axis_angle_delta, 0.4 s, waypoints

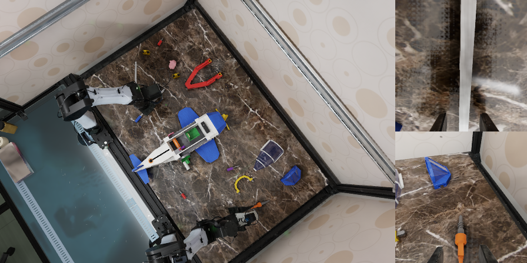R 358 -420 103, 88 -25 -40, -27 -96 0, 33. L 249 245 15, -1 -2 -100, 25 -97 2, 31. Camera 262 -157 1346, 9 12 -99, 81 -59 0

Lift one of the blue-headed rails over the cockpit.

right position: 0.0 0.0 0.0; gripper: 3.4
left rotation: -0.24 -0.66 -0.71 0.1; gripper: 2.0
